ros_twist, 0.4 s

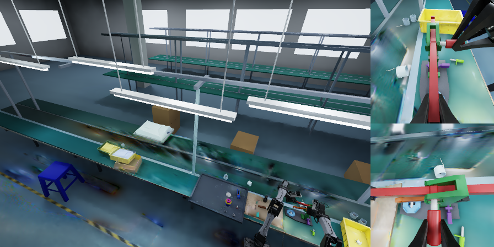R 364 -237 203, 70 -4 -72, -12 -99 -6, 18. L 427 -131 200, -8 -85 -52, -100 10 -1, 12. Camera -861 589 1754, 80 25 -54, 30 -95 0

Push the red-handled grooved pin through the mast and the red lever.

right_twist: {linear: {x: 0.000, y: 0.004, z: -0.002}, angular: {x: 0.07, y: -0.01, z: 0.03}}
right_gripper: {position: 0.014}
left_twist: {linear: {x: 0.000, y: 0.000, z: 0.000}, angular: {x: 0.00, y: 0.00, z: 0.00}}
left_gripper: {position: 0.006}
